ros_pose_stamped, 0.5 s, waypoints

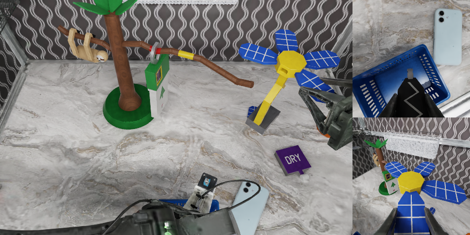R 279 -218 394, 85 47 -23, 48 -88 0, 36. L 144 -42 102, 40 -25 -88, -44 -90 5, 36. Camera 0 4 714, 57 0 -82, 0 -100 1
right_pose: {position: {x: 0.2793, y: -0.2184, z: 0.3944}, orientation: {x: -0.759, y: -0.195, z: -0.602, w: 0.153}}
right_gripper: {position: 0.0360}
left_pose: {position: {x: 0.1436, y: -0.0420, z: 0.1024}, orientation: {x: 0.946, y: -0.215, z: 0.230, w: 0.077}}
left_gripper: {position: 0.0357}

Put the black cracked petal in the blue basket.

right_pose: {position: {x: 0.3195, y: -0.2683, z: 0.3544}, orientation: {x: -0.779, y: -0.122, z: -0.609, w: 0.092}}
right_gripper: {position: 0.0000}
left_pose: {position: {x: 0.1436, y: -0.0280, z: 0.0784}, orientation: {x: 0.951, y: -0.219, z: 0.214, w: 0.047}}
left_gripper: {position: 0.0000}
